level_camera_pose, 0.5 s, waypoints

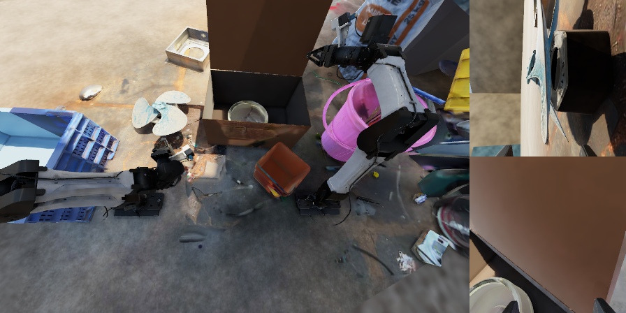R 332 379 612, -65 41 65, 76 26 60, 52. L -265 584 303, -19 16 97, 12 98 -14, 44. Camera 710, 4 92 39, 100 -5 0
R583595403435541565576526560052 L434646326481516597512598486044

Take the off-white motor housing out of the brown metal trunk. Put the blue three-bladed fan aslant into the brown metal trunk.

R573613391460575553590521538052 L434646326481517597513598486044
